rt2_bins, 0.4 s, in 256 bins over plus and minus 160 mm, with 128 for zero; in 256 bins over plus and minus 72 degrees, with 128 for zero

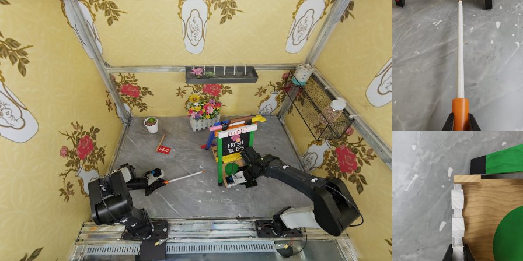R 202 -150 71, 6 31 -95, 96 23 13, 11. L 207 244 67, 24 -80 -55, -96 -29 0, 16. Camera -140 64 889, 65 0 -76, -1 -100 -1

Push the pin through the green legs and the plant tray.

0 128 127 128 136 129 129 233 128 128 128 128 128 128 255
